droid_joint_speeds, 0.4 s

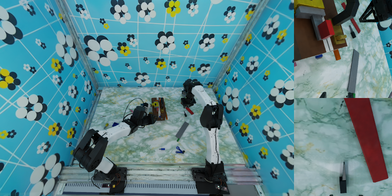R joints 9 138 130 -81 2 -1, 467 -242 74, 2 -2 -100, 14 -99 2, 25. L joints -35 86 45 8 20 -42, 319 21 142, 46 -73 -52, -27 -67 69, 23. Camera -118 69 883, 64 1 -77, 1 -100 -1

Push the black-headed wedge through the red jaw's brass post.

[0.00, -0.02, -0.32, 0.29, 0.00, 0.00, 0.71, 0.00, 0.00, 0.00, 0.00, 0.00, 0.00, 0.74]
